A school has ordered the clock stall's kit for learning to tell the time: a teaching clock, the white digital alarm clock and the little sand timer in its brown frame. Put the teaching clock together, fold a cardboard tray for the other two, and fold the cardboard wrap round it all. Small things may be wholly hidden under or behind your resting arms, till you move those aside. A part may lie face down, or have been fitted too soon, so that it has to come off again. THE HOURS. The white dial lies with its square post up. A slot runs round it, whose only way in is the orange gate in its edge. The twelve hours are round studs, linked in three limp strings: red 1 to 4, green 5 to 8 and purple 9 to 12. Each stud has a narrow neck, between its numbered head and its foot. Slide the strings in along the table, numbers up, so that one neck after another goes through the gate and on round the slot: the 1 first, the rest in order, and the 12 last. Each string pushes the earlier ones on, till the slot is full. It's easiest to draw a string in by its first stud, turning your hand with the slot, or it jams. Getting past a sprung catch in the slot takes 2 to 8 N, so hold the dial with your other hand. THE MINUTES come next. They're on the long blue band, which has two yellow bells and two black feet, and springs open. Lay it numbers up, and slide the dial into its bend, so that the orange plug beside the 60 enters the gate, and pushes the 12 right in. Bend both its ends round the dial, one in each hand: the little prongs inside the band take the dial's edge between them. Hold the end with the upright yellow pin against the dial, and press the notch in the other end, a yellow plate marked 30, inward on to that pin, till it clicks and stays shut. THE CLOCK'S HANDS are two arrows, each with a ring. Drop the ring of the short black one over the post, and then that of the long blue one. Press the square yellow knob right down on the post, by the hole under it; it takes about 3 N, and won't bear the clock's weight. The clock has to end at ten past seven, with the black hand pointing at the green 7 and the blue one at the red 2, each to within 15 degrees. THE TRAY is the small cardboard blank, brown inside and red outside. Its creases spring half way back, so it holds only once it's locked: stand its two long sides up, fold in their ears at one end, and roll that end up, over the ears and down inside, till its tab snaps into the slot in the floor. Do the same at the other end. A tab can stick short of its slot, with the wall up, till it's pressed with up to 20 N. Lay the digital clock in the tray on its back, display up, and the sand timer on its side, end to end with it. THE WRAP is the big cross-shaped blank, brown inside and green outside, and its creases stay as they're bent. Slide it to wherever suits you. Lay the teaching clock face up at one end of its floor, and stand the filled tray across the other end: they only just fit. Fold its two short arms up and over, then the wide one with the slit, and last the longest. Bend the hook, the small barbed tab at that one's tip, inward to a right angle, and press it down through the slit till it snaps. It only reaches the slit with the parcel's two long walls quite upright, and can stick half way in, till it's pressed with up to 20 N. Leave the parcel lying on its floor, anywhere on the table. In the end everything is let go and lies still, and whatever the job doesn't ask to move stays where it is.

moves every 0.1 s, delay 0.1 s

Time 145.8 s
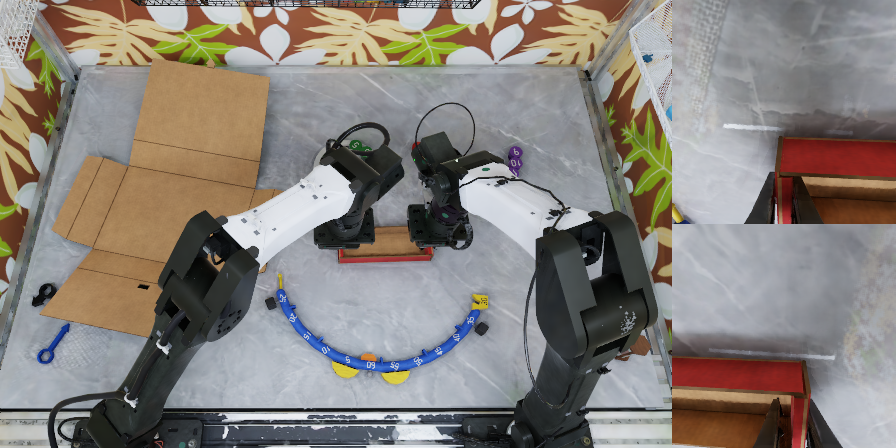C566 R539712334493600501600507505018 L500713331493600500600507503008

R503499499 L504501501
R502502499 L504501501
R502504499 L504501501
R502504499 L504501501
R503504498 L504501501
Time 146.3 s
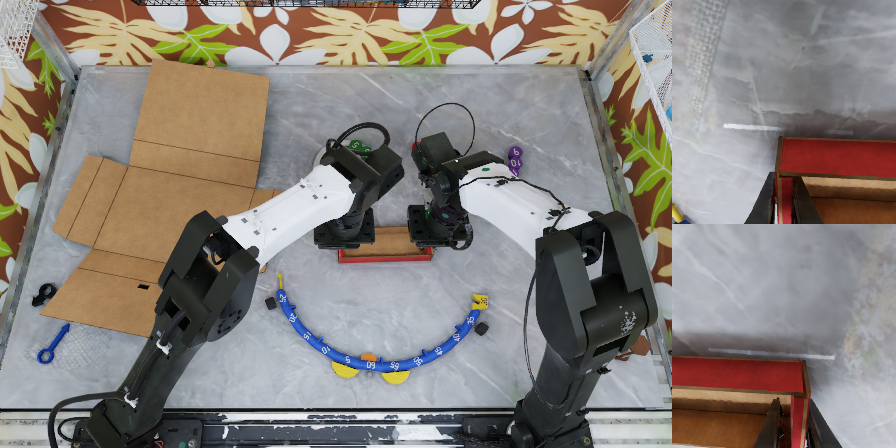C566 R539712334492600501600507505018 L500713331493600500600507503008

R503503498 L504501501
R503503497 L504501501
R504503497499501498491 L504501501
R504503497499501498491 L504501501
R503503497499501499486 L504501501
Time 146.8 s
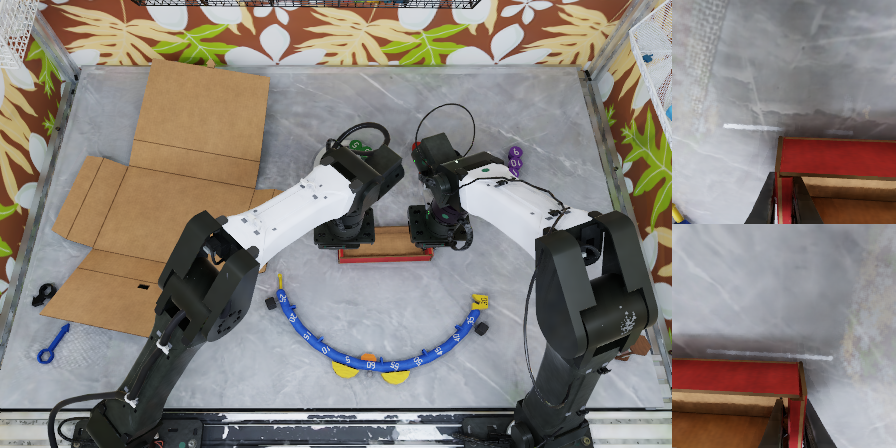C566 R540712334494600502600506505009 L500713331493600500600507503008

R501502497499501500491 L504501501
R500502497499500500492 L504501501
R500502497499500500492 L504501501
R500502497499499500492 L504501501
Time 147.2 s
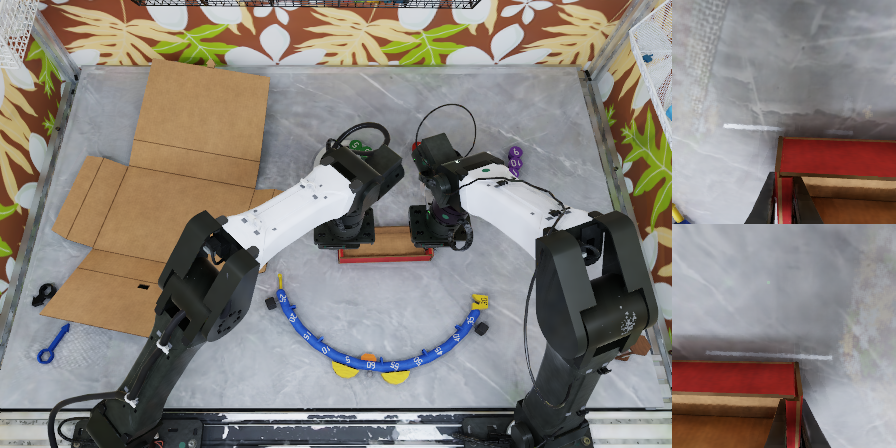C566 R541712334495600502600505504008 L500713331493600500600507503008

R500502498 L504501501
R500502498 L504501501
R500502498 L504501501
R500502498 L504501501
R500502498 L504501501
R500502499 L504501501
R500502499 L504501501
R500502499 L504501501
R500502499 L504501501
R500502499 L504501501
R500502499 L504501501
R500502499 L504501501
R500502499 L504501501
R500502499 L504501501
R500502499 L504501501
R500501499 L502500500
R500500500 L501499500
R500500500500499500514 L501499500500501498514
R500500500500499500512 L501499500500501499513
R500500500500500500510 L501499500500501499510
R499497504 L501496500
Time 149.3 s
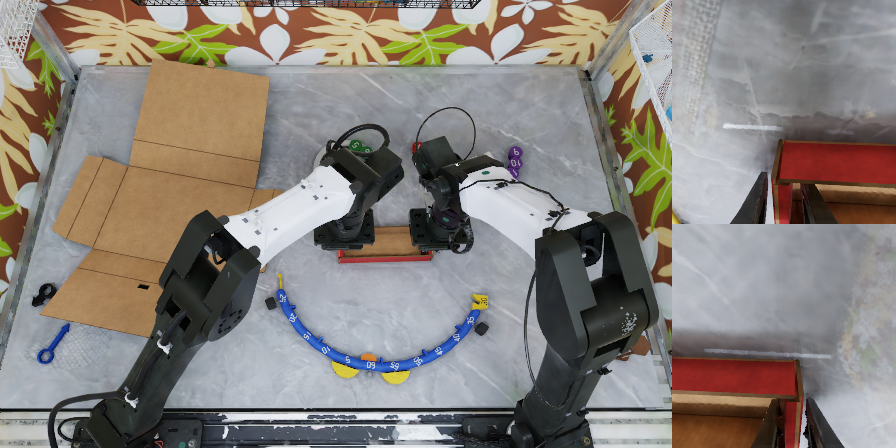C566 R541713332495600500600505506019 L500713331493600500600507503019

R499496506 L501496500
R499496506 L501496500
R499496506 L501496500
R499496506 L501496500
R499490505 L500489500
R500485503 L500483500
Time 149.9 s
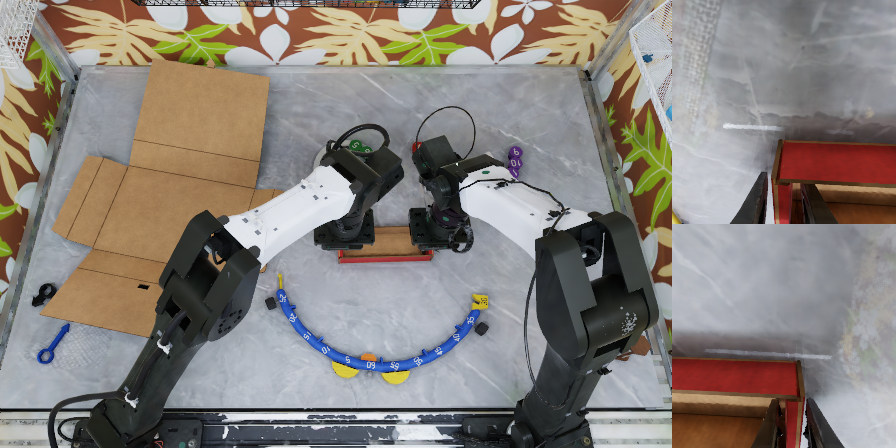C566 R540712334494600502600506505019 L500713331493600500600507503019

R501476500 L501472500
R502469498 L501461501
R511470495505499501512 L487458500501505498514
R520473492510497503512 L471458498501509497514
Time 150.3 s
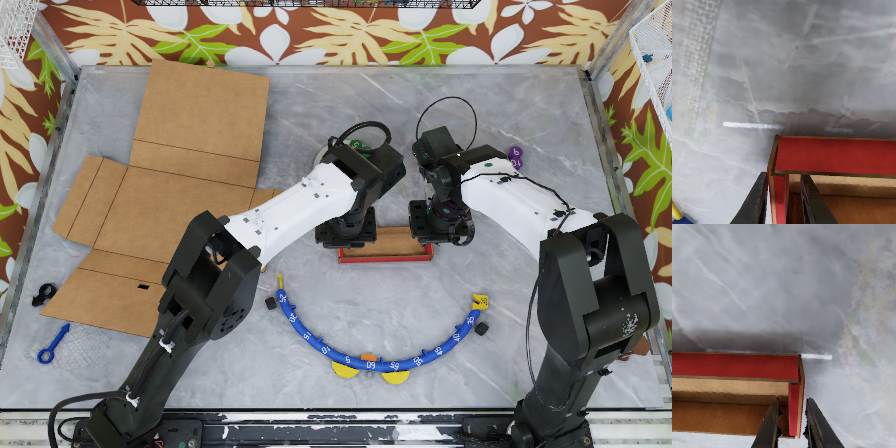C566 R540706335494600503600506505025 L501711332494600499600506501025

R524480488512496504506 L462461495501511498507
R527486490514495504512 L460453502504512495514
R525489495516494504512 L463449509507514492513
R521490497517493504507 L467452507507514492507
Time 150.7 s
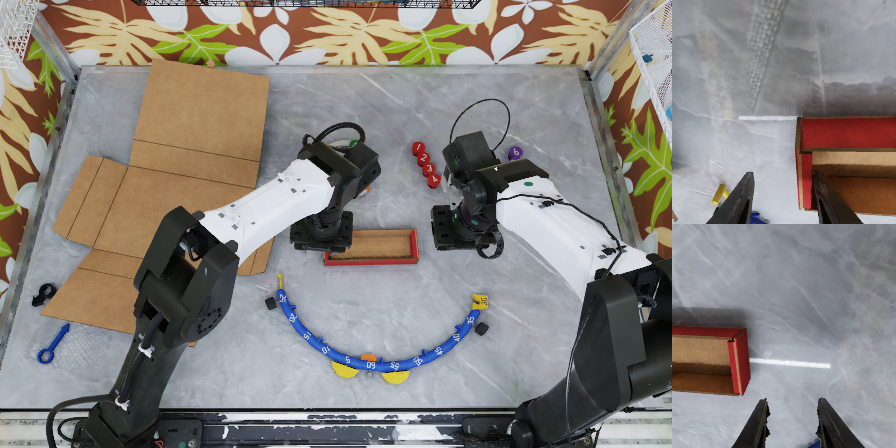C566 R549701329491599513599508508042 L487708328491599494599509491045

R521487499518493505513 L466455506507515493514
R521486500520492505512 L465458505506516493514
R520487500519492504506 L466460503506515494508
R520487500519492504512 L465459503506516493514
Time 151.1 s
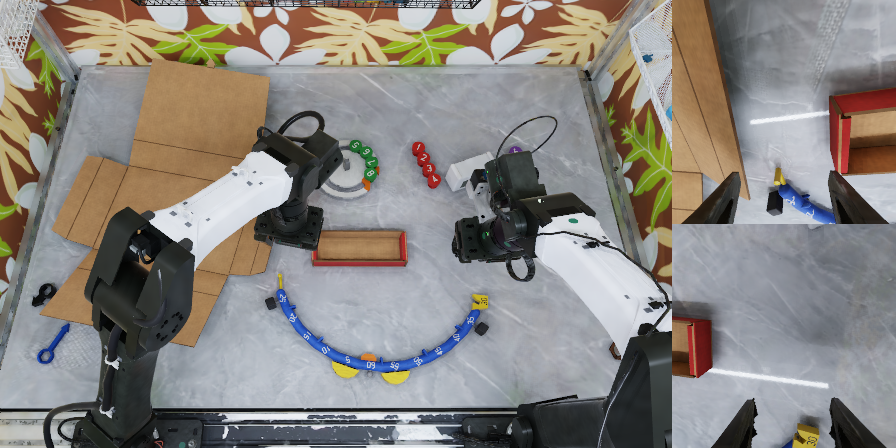C566 R558697327486595529599511512054 L474703328492600494598506479059

R521487501520491504512 L463459503507516493514
R520488501519492504507 L465460503507516494507
R518490509519491503513 L463460503507516494500
R515492518520490503512 L463461501506517495500
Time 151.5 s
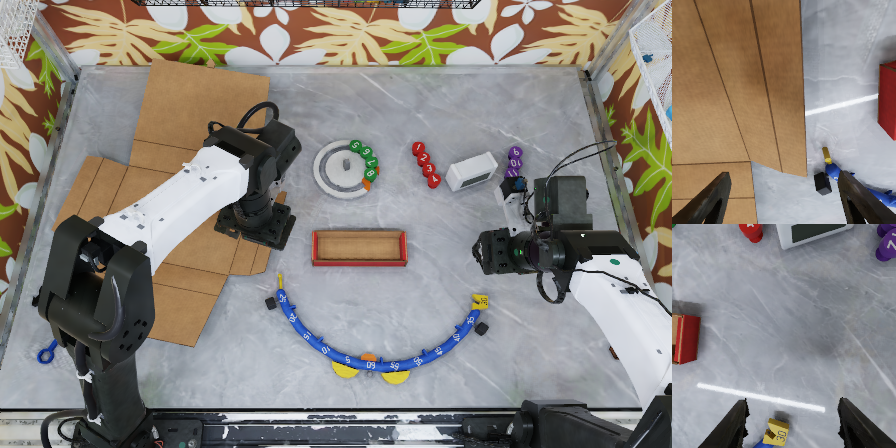C566 R567694326482588544598512518075 L460697328495600495594503465072

R514494521520491503506 L464463499506516495500
R507497526521491502512 L462462497505516496500
R500499532522491502512 L460462495505517496500
R496499535522491502507 L462463494505516496500
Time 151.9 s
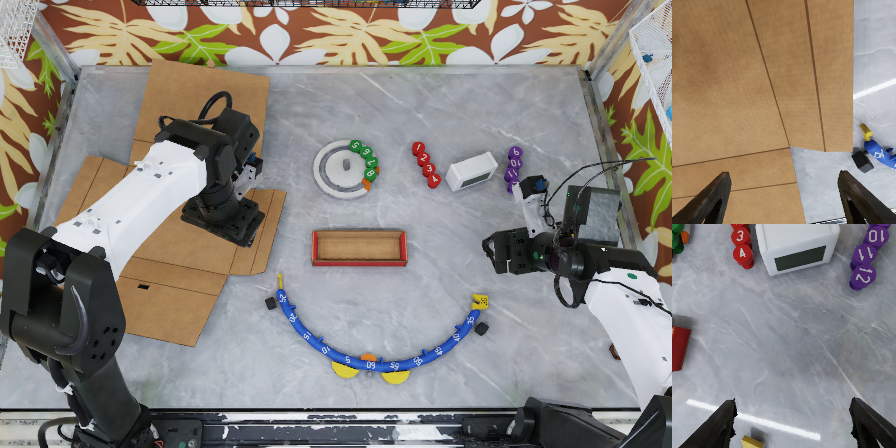C566 R571694331478581555597511524089 L449693329496600496589502455072

R496503540524492502500 L475468494505512496500
R496503545527493503500 L489473495505509497500
R496499536523495502500 L499477495504506497500
R497494537524495501500 L501478495504504497500
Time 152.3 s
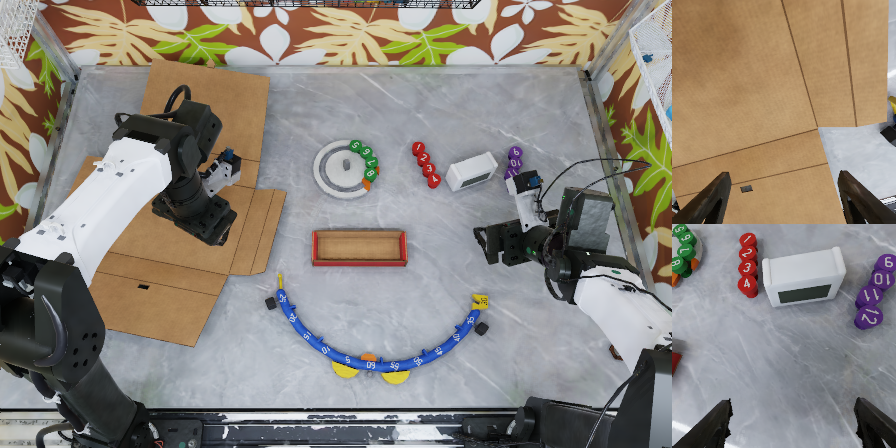C566 R570700340472571565595510530089 L442691329497600497585501448072

R497489537525496501500 L500478495504502497500
R497493535524496501500 L500478496505502498500
R497494524518497501500 L501479497505501498500
R497490522517497501500 L501484498504500498500
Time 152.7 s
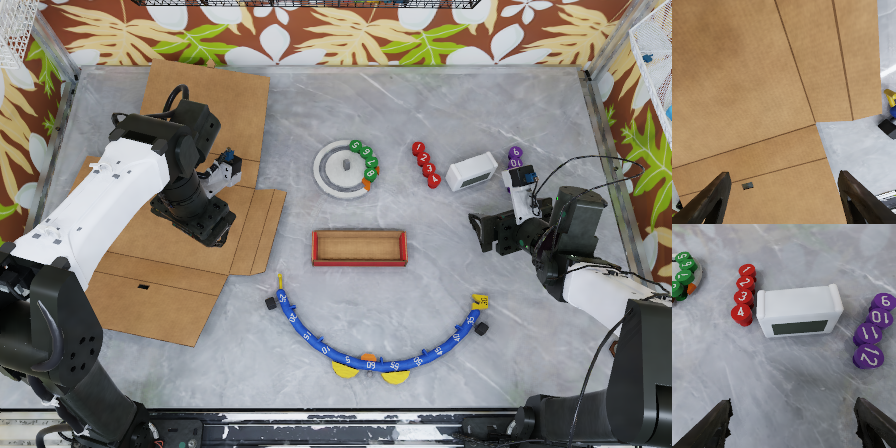C566 R569701349470559575594504534089 L442687328499600499584501446072

R497488520516497501500 L500491500
R497493518514498502500 L500497501
R497495515512498502500 L501499502
R497494513512498501500 L501499503
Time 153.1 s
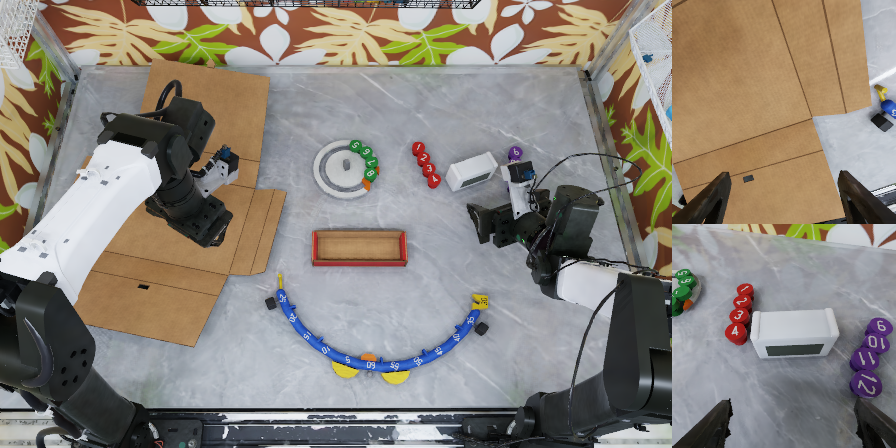C566 R569701354469551580593502535089 L442685327500600500584500446072

R496494511511498501500 L501499503
R496494511511498501500 L500500503
R497495509510498501500
R497495506508499501500
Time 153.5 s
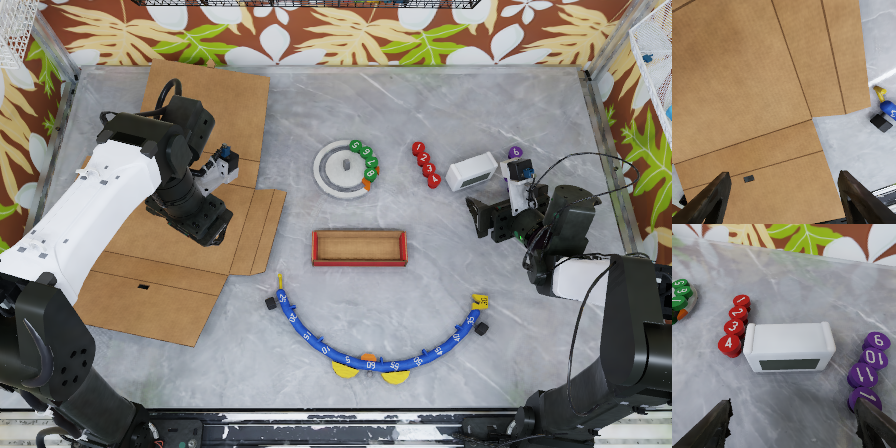C566 R569702357468546583593499536089 L443685327500600500584500446072

R497494503506499501500
R497493502505499501500
R498495500504499501500
R498497500503499501500
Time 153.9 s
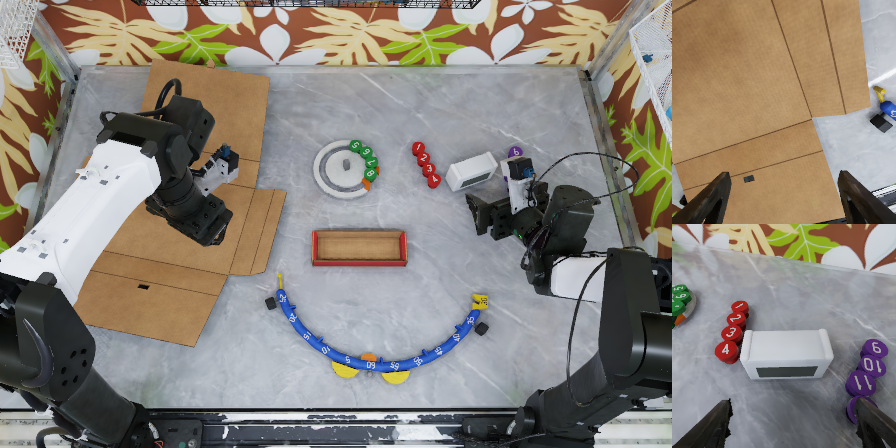C566 R569701358468544584593499536089 L443685327500600500584500446072

R498497499503499501500
R498498499
hold
hold
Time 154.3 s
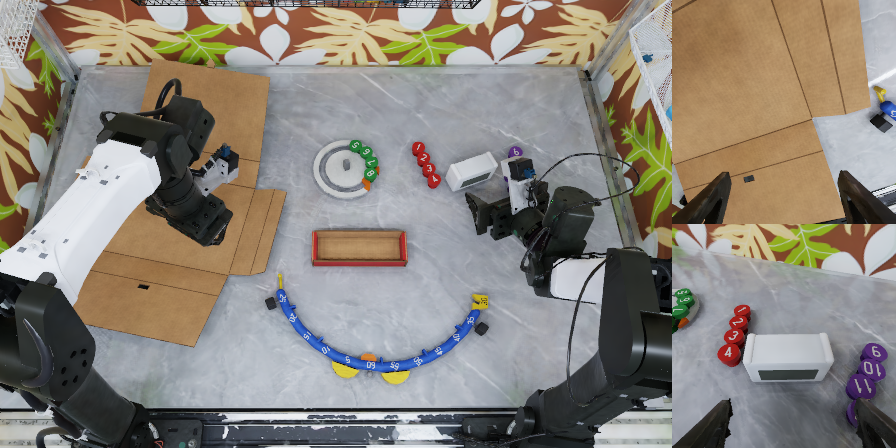C566 R569700357467542585593498537089 L443685327500600500584500446072

hold
hold
hold
hold
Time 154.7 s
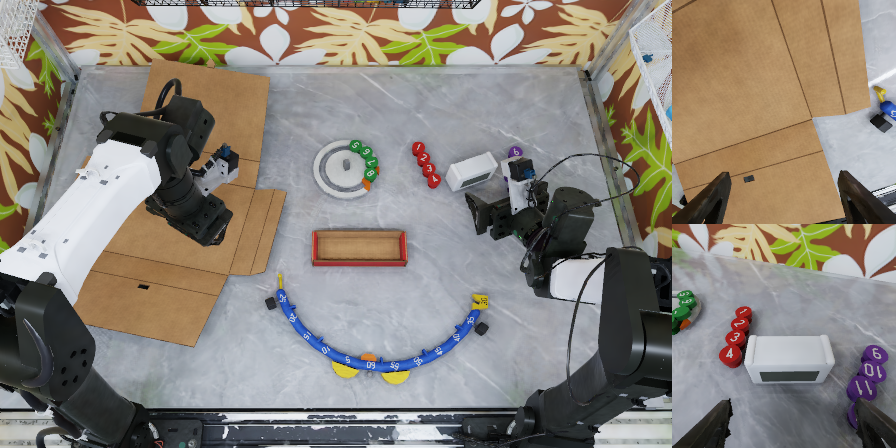C566 R569700358467541585593498537089 L443685327500600500584500446072

R497508507
R493513514
R494511515
R495503520503500499500
R499496522505501499500
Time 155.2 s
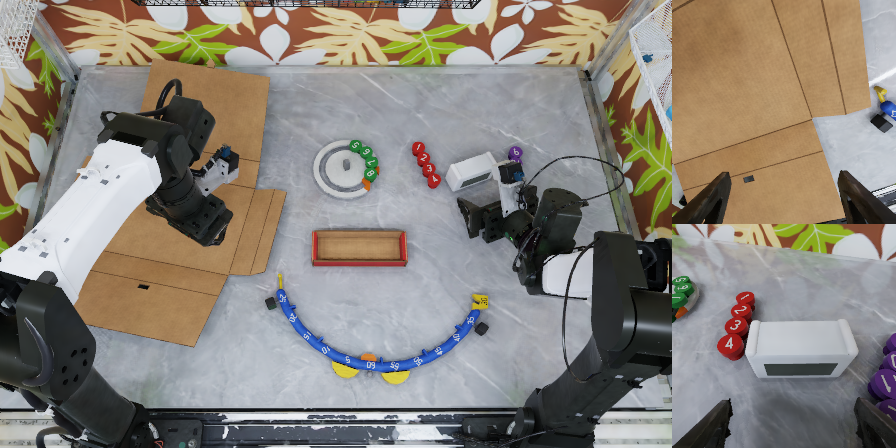C566 R566706359465544583592501538089 L443685327500600500584500446072

R499497522505501499500
R498499518504501499500
R499497515503501499500
R499496515503502499500
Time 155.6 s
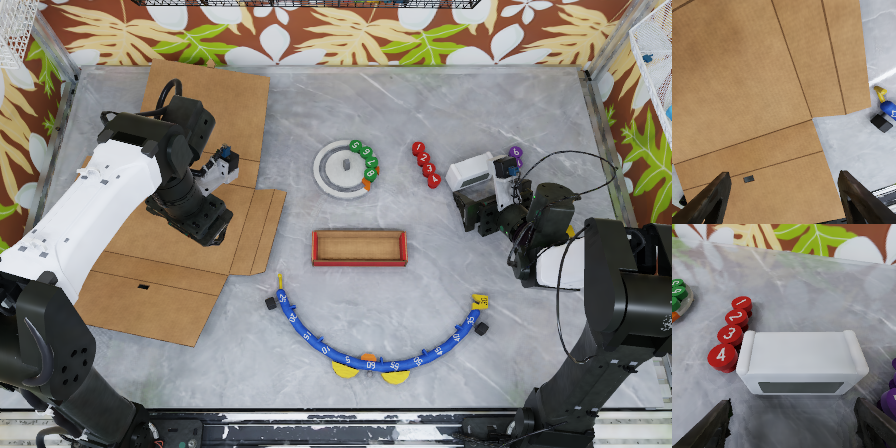C566 R565708363464543583592501539089 L443685327500600500584500446072

R500496515503502498500
R499498515503502498500
R500499513502502499500
R501498512502502499500
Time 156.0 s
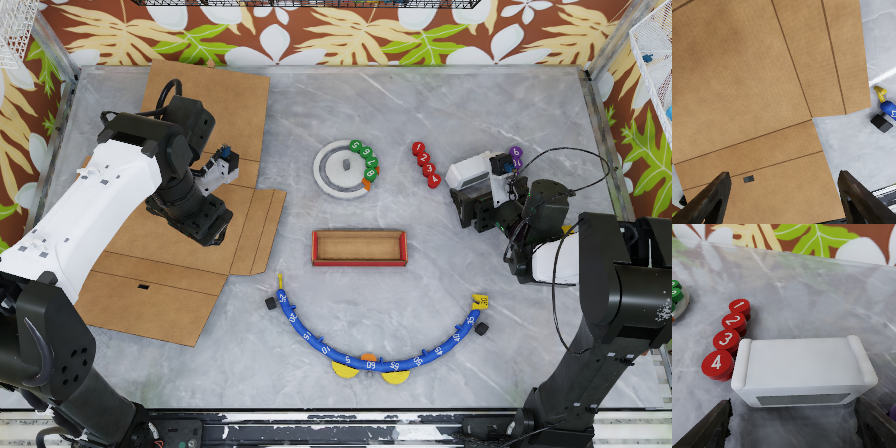C566 R564710365465543583592501539089 L443685327500600500584500446072

R501496510503501499500
R501494509503501499500
R501494508503501499500
R501494508502501499500
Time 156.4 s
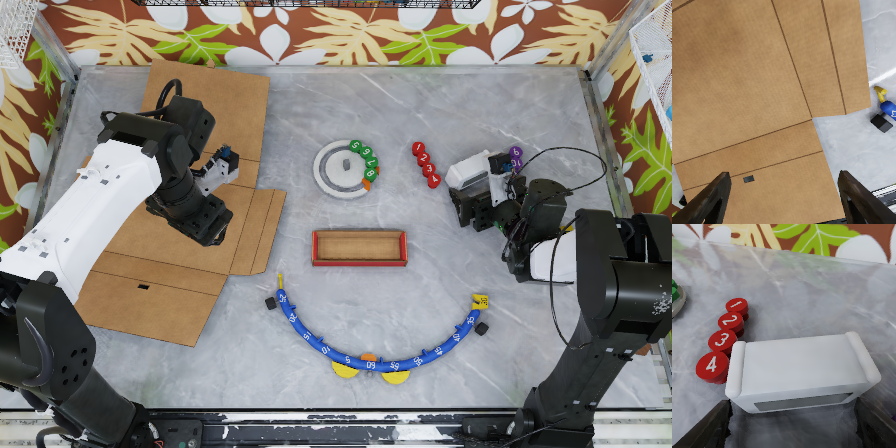C566 R564710366465542583592500539089 L443685327500600500584500446072

R501494508
R501495506
R501498503
R501500501500501499470
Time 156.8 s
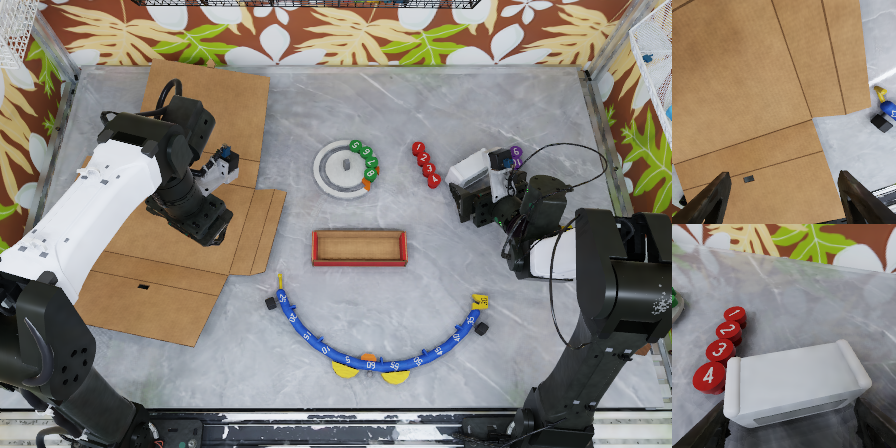C566 R564708367466541584592499538083 L443685327500600500584500446072

R501500500500501499470
R501500500500500500484
hold
hold
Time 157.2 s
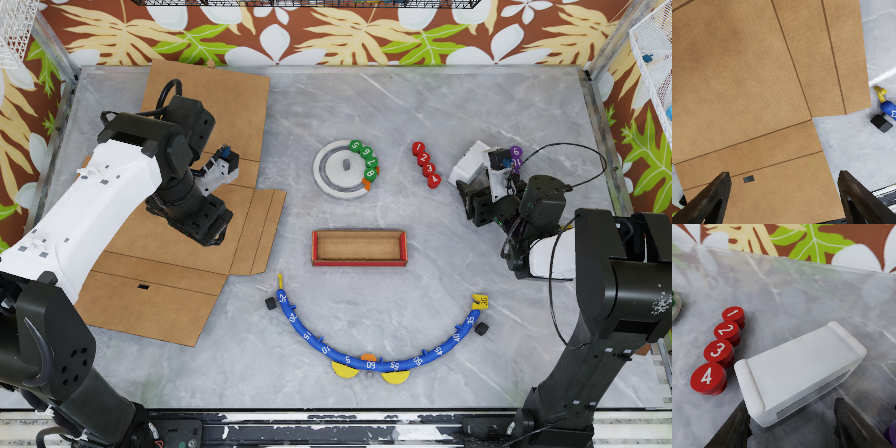C566 R564708368466541585593499538060 L443685327500600500584500446072

hold
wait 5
R500499497500500500533 L510501500500508497500
R501498495500500500533 L521503501501515494500
R503495489500500500518 L529504502501522492492
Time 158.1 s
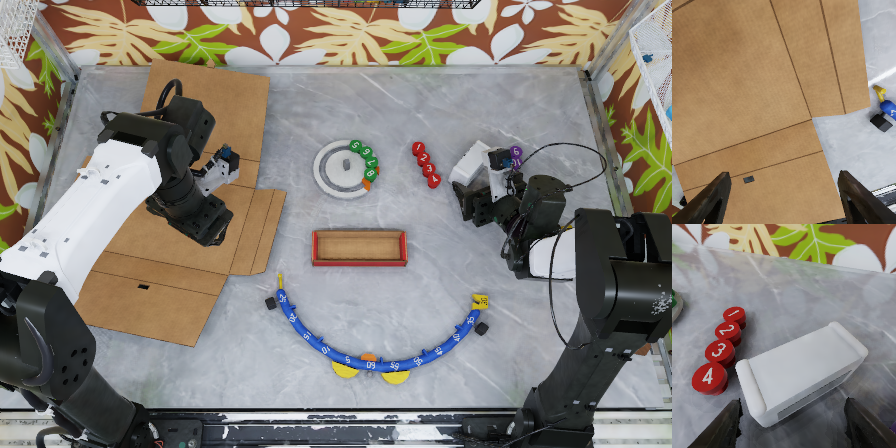C566 R564708368466541584592499538092 L444686327501600500582499443072

R505492483 L534505503502525490492
R507491487500493499500 L535504504503526489490
R509489496501487499500 L535504505504526488494
R508491502501481499500 L536503505505527488491
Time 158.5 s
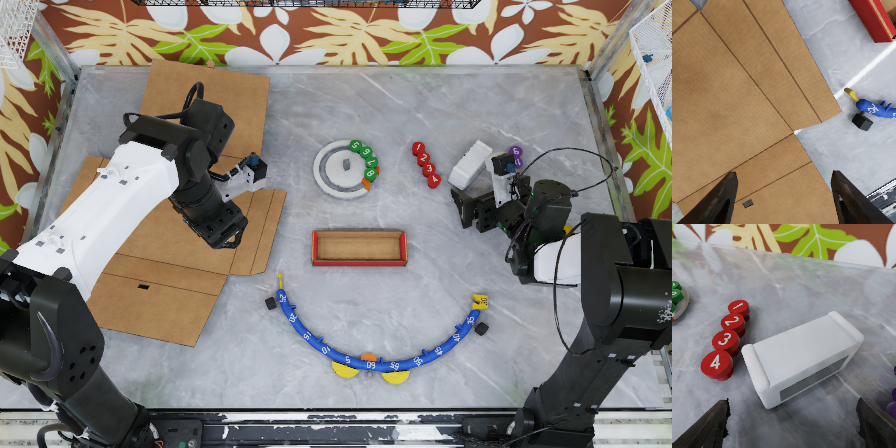C566 R567707365461541582590499543093 L454688327511599499563492423058

R504493503501477499500 L537503505506527487494
R499499500499474499500 L537503505507527487491
R497506496497473500500 L536503505507527487494
R497511493495473500500 L536505505507527487491
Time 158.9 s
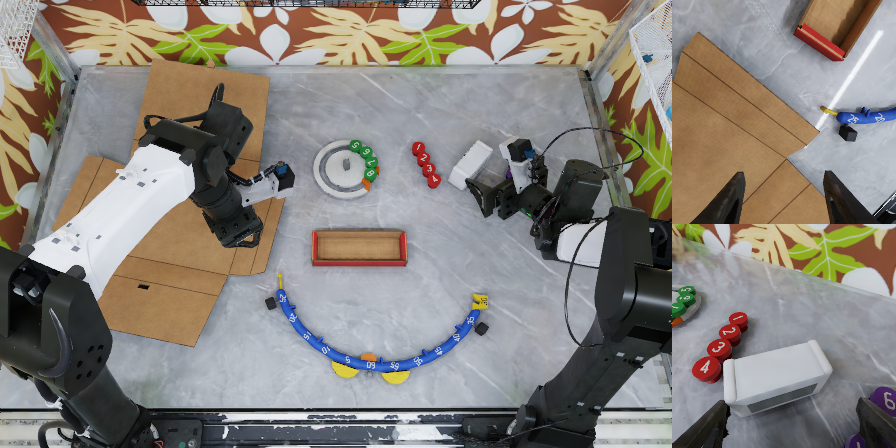C566 R570702370447539575581495559093 L463689329520598500543491410049

R497511492494474501500 L536507504507527487494
R496511489494481501500 L536510504509527487491
R493511485494487502500 L535511504510527487494
R492512483494492502500 L532523502509524488493
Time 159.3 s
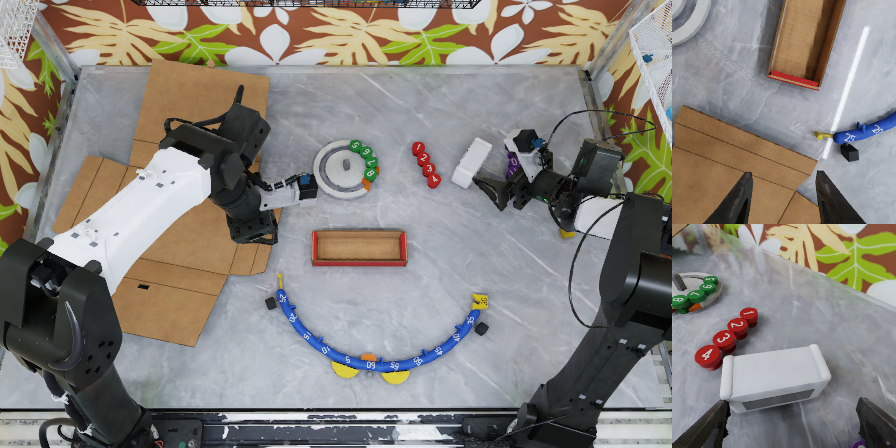C566 R571703371434541563567495574093 L473692330532595501516496401037

R494510487495495502500 L528532501507520490500
R496507491496497502500 L521528500505514492500
R498506493497498502500 L515525502504509494500
R499504495 L511520503504506495500
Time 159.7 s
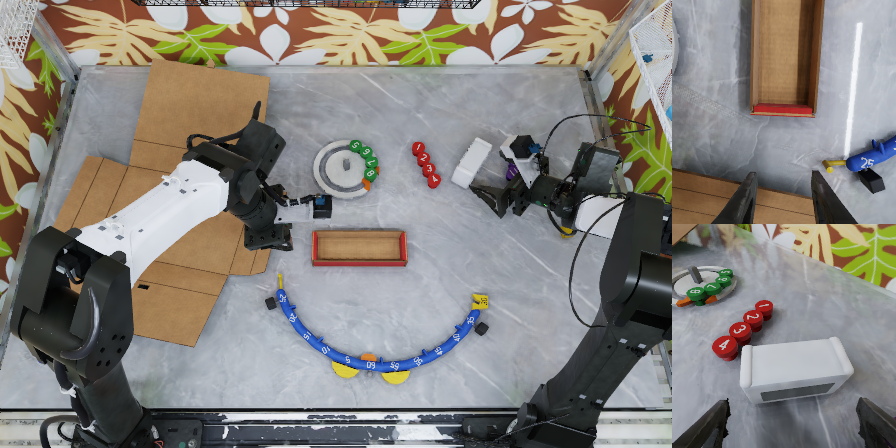C566 R570705369432542560565497576093 L477700330536593500503498400034

R500503497 L508521502502504496500
L506521499501503497500
L505519498500502497500
L505515498500502497500
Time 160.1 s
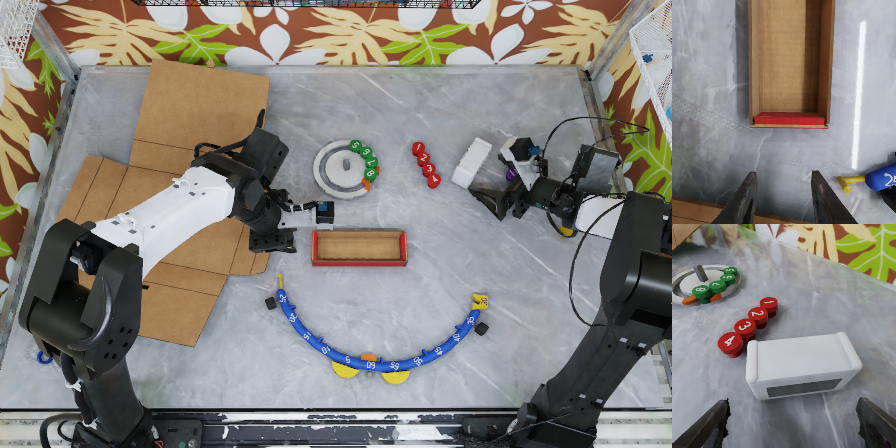C566 R570705368431542559564499576093 L478706331537593501502500400034

L505513498500502497500
L505512497500502497500
L504513496500502497500
L504513496
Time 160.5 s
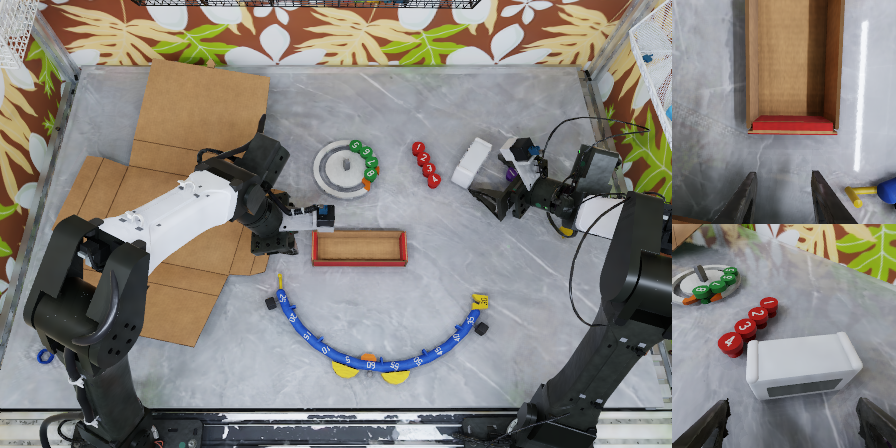C566 R570705368431542559564499576093 L479709331537593501501501400034

L503510496
L503507496
L503505496
L503504496
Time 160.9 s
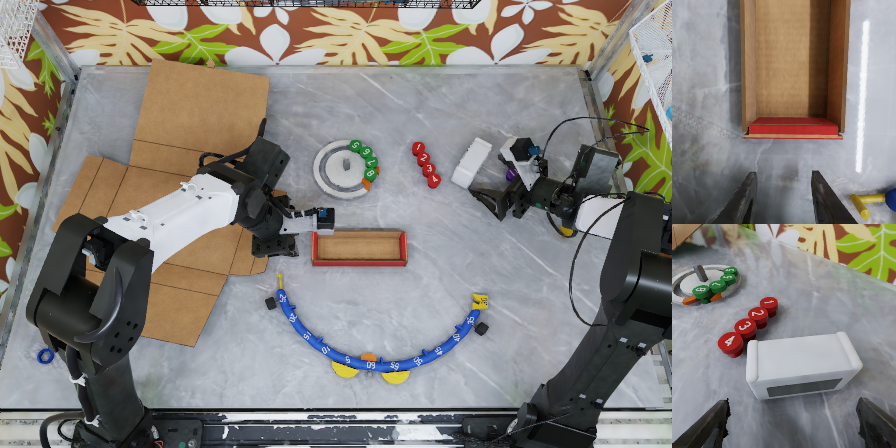C566 R570705368431542559564499576093 L479710332538593502501502400034

L503504495
L502504495
L502502497
L501501499
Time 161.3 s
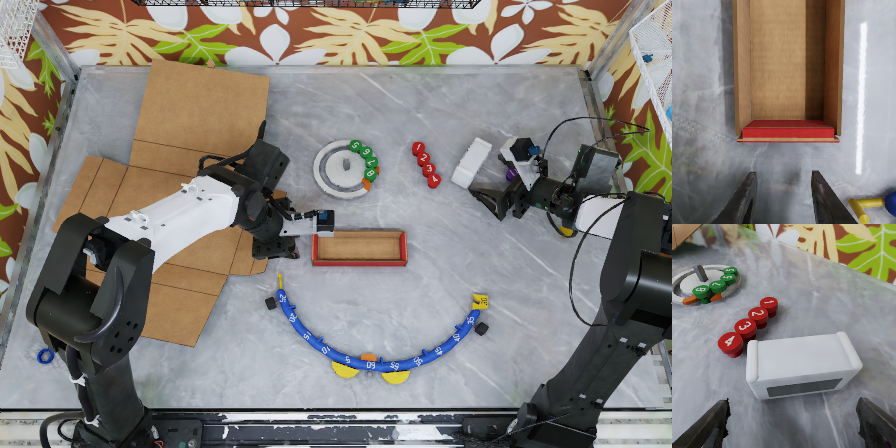C566 R570705368431542559564499576093 L479711331539592501500501400034

hold
hold
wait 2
R501501502500498500500 L507503498
R501501503500496500500 L513506496
